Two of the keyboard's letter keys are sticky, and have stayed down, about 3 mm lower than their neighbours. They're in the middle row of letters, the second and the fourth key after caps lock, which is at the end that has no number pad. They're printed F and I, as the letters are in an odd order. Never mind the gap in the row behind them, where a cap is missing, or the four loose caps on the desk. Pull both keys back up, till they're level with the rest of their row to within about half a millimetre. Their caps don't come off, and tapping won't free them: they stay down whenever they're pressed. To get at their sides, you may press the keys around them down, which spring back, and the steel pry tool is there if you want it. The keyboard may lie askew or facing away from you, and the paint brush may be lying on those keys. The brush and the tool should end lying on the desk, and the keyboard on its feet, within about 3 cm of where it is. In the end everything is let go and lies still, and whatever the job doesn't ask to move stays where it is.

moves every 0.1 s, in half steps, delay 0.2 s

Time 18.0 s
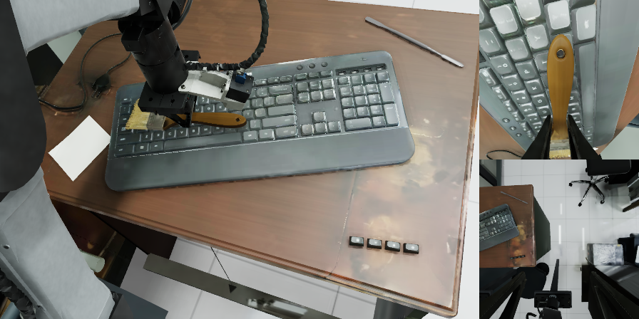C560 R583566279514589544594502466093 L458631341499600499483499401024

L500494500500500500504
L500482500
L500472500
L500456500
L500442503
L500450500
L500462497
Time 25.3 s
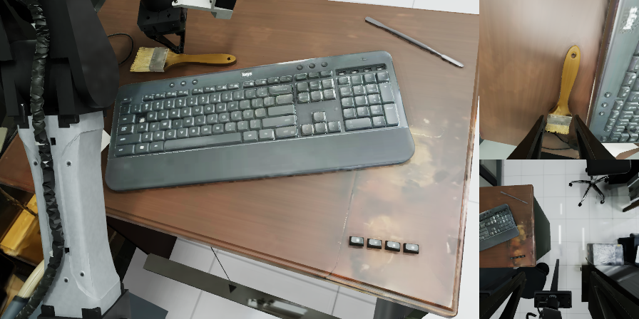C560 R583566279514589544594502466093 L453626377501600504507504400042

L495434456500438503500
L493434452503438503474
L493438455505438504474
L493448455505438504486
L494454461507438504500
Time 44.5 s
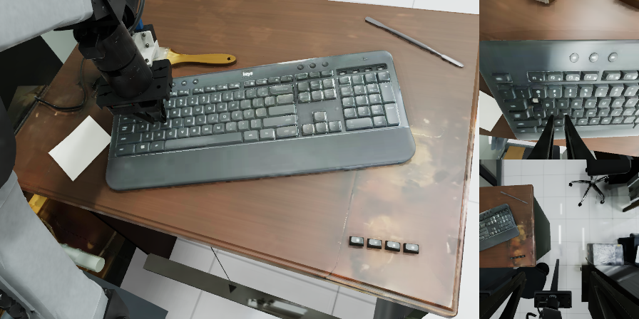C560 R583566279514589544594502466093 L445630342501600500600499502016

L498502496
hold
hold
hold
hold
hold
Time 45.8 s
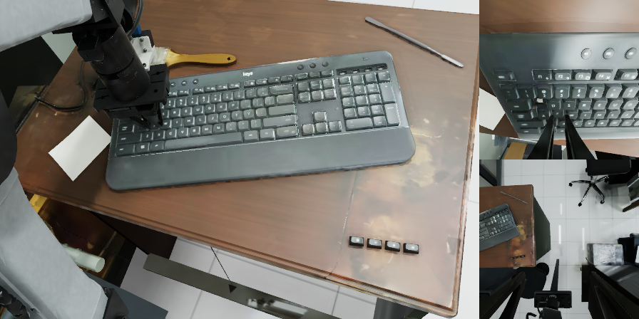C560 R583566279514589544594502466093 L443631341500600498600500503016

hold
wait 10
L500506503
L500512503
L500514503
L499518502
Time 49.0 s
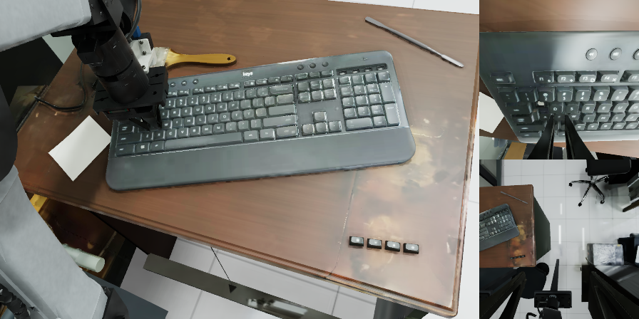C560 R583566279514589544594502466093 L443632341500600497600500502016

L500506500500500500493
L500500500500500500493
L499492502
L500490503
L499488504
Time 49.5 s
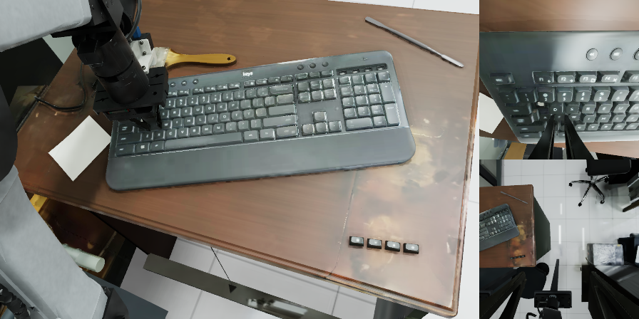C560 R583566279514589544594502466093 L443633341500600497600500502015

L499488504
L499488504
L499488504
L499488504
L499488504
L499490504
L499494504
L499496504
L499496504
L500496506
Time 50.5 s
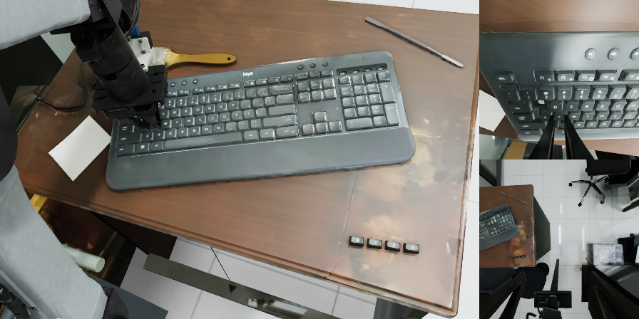C560 R583566279514589544594502466093 L443632341501600497600500502015

L500496503
L500496503
L499496504
L500496503
L500496503
L500496503
L500496503
L500496503502500501514
L500494503502500501506
L500484503502500501509
L502480494
L502458488497500500515
L503438487497500500512
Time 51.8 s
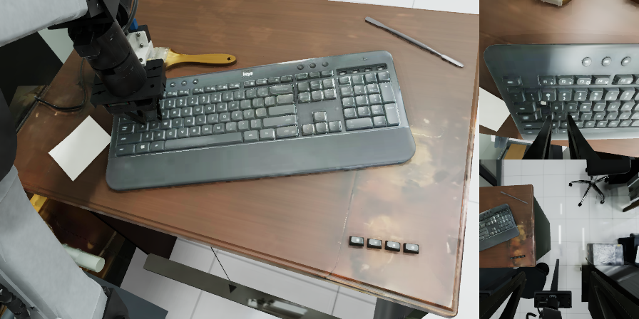C560 R583566279514589544594502466093 L442630343500600499600500503025

L503424481496500502507
L502422479492500501500
L503452471489500501500
L504480467487500500500
L503502463486500501500
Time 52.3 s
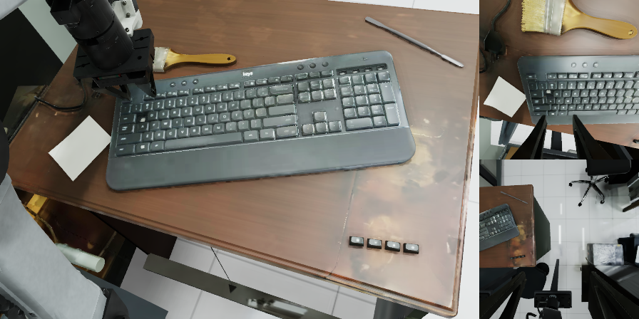C560 R583566279514589544594502466093 L442615346500600504600500503038

L503506469487500500500
L503506474490500499500
L504506477492500501500
L503506481493500499500
L503506484
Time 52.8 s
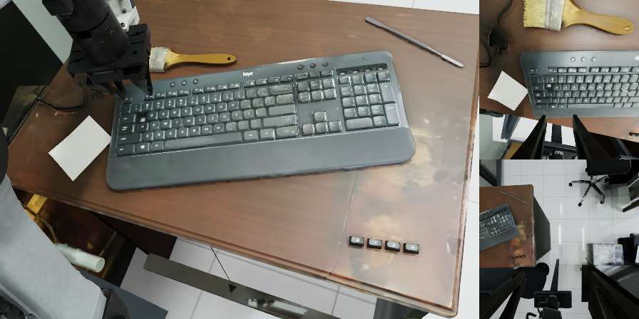C560 R583566279514589544594502466093 L442615344500600501600500503038

L503506490
L502504494
hold
hold
hold
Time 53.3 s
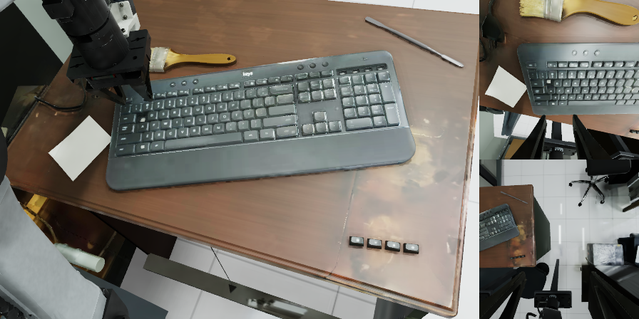C560 R583566279514589544594502466093 L442616342500600498600500503038

hold
hold
hold
hold
hold
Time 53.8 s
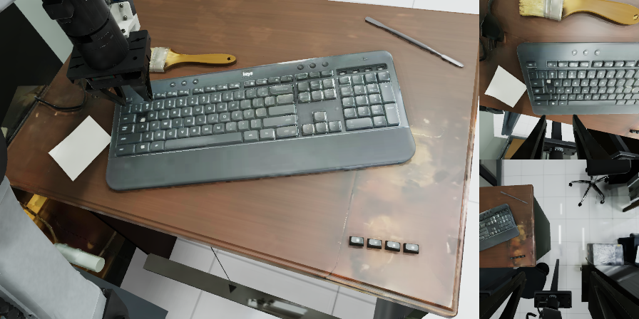C560 R583566279514589544594502466093 L442616341500600498600500503038

hold
hold
hold
hold
hold
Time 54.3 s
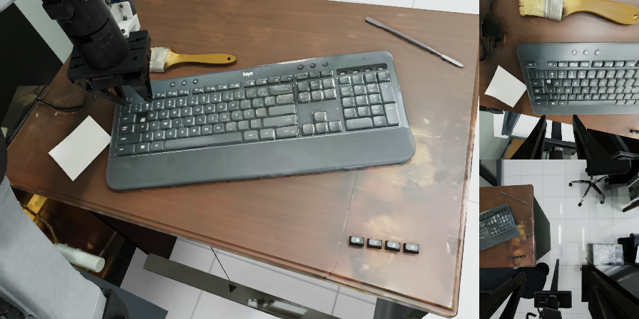C560 R583566279514589544594502466093 L442616341500600498600500503038

hold
hold
hold
hold
hold
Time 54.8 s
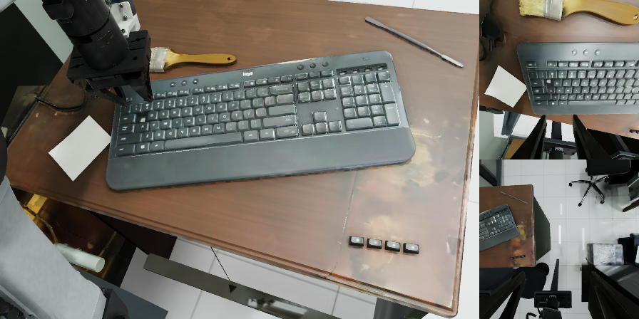C560 R583566279514589544594502466093 L442616341500600498600500503038

done
